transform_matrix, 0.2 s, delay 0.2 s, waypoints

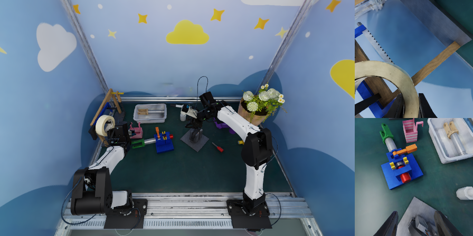R 401 -8 193, 13 69 -71, 98 -19 1, 47. L 337 443 168, 54 75 -39, -60 2 -80, 22. Camera -142 54 870, 65 0 -76, 0 -100 0
right matrix: 0.129 0.982 0.134 0.401 0.703 -0.186 0.686 -0.008 0.699 0.006 -0.715 0.193; gripper: 0.047
left matrix: 0.589 -0.599 0.543 0.337 -0.666 0.021 0.746 0.443 -0.458 -0.801 -0.387 0.168; gripper: 0.022

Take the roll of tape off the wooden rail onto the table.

right matrix: 0.128 0.982 0.136 0.400 0.703 -0.186 0.687 -0.008 0.700 0.008 -0.714 0.192
left matrix: 0.587 -0.589 0.556 0.336 -0.674 0.026 0.739 0.410 -0.449 -0.808 -0.381 0.169; gripper: 0.000
